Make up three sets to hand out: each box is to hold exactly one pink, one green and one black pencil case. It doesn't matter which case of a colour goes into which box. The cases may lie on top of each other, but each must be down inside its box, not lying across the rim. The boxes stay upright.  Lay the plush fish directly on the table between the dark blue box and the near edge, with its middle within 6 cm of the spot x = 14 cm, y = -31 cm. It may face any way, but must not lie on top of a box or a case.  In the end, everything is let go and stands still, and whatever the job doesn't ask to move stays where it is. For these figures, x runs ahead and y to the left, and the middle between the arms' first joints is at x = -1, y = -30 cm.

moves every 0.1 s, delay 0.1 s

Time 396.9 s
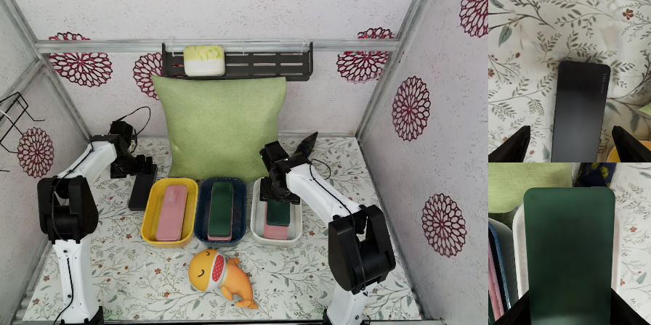C550 R529688368504595532600499490070 L404703402497595530599499512086

L496500504
L498500503
L498498503
L499496502
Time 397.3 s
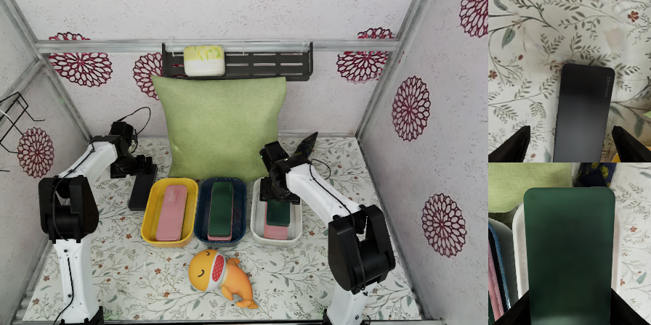C550 R529688368504595532600499490070 L403704403496595531599500513086

L499496502
L500497502
L500497501
hold
hold
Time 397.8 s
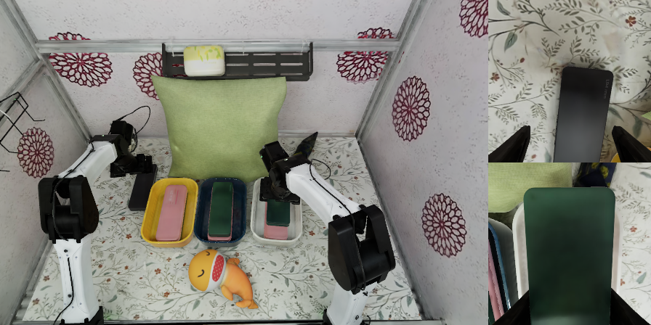C550 R529688368504595532600499490070 L403703404496595532599500513086

hold
L505507501500506500500
L510514503501511500500
L510515503500511500500
L508521500499508499500
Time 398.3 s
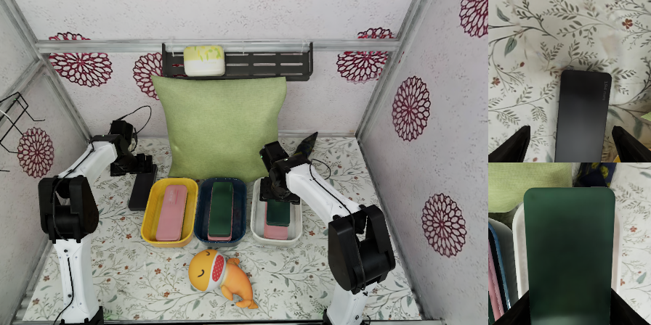C550 R529688368504595532600499490070 L403703405496594534600501509086

L507524497498506499500
L507523496498504499500
L506522496498503499500
L506519497499502499500
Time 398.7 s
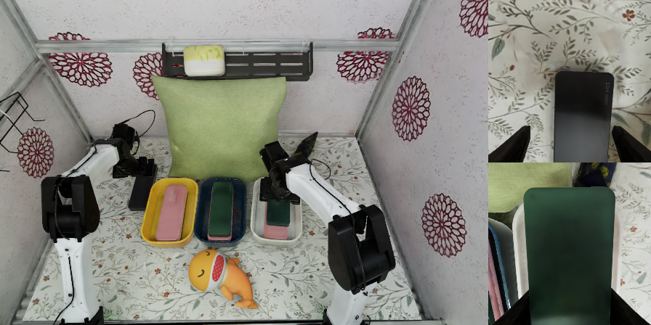C550 R529688368504595532600499490070 L404708405497594534600501505086

L506518497
L506517497499502499500
L505516497498502499500
L505517496498502499500
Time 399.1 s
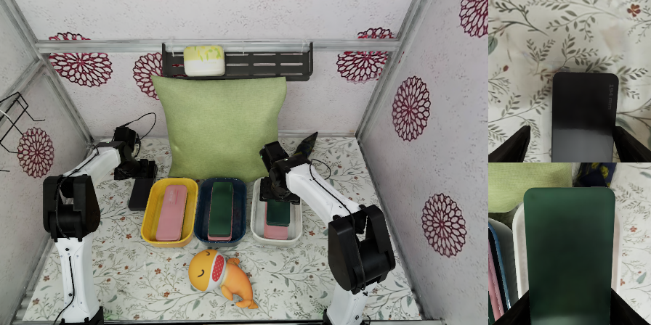C550 R529688368504595532600499490070 L404710406497594534600501505086

L505518495498502499500
L505518494497502499500
L505517492496502499500
L504517491495502499500
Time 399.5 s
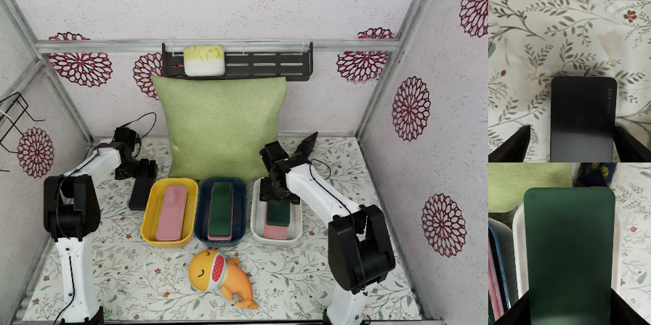C550 R529688368504595532600499490070 L404710407498593536600500505086

L504517491495502499500
L504517491496502499500
L504517491496502499500
L504517491495502500500
L502516489494501500500
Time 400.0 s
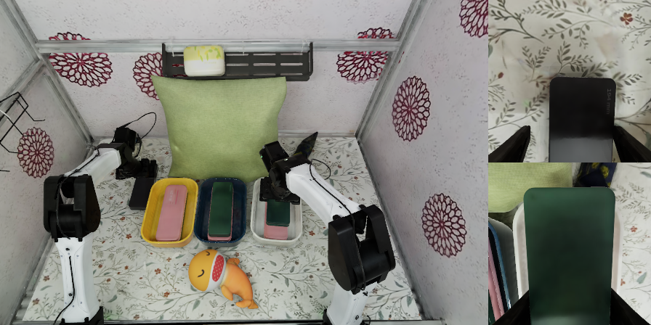C550 R529688368504595532600499490070 L405710407499593537600499504086

L501516488494501501500
L501516489494501501500
L501515490495501501500
L500515489495501501500
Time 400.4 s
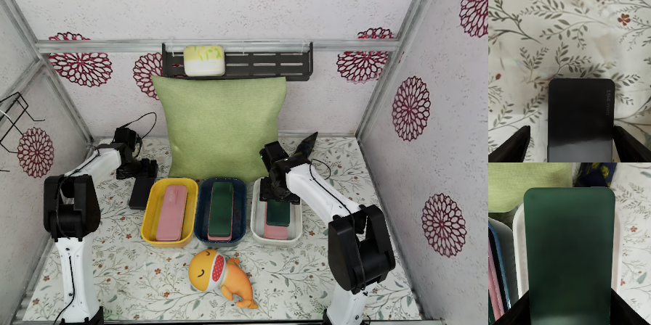C550 R529688368504595532600499490070 L405711407500593538600499504086

L500515489494501501500
L500515489494500502500
L499514488494500502500
L499514488494500502500
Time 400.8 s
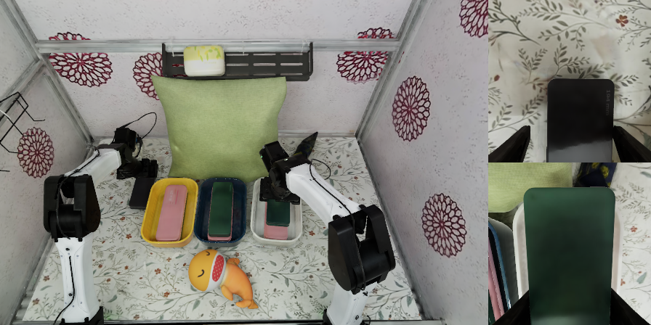C550 R529688368504595532600499490070 L406711408500592538600498503086

L499514488494500502500
L499514488494500502500
L499514488494500502500
L499504489494500502500
L499493489493500503500
L502486491494500503500
L504480494494500502500
L504477500
L503468511503499500500
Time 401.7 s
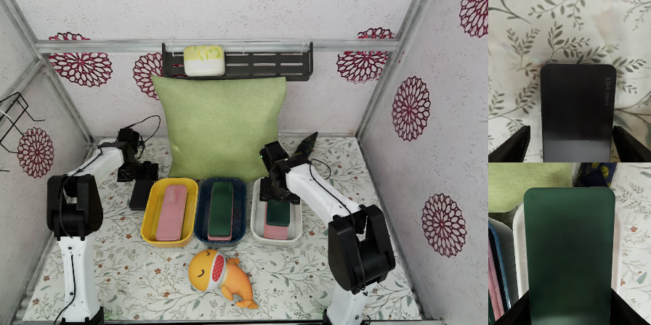C550 R529688368504595532600499490070 L407713403499596529600500502086

L500466514506498499500
L499470513507498499500
L499474512507498499500
L499475512507498499500
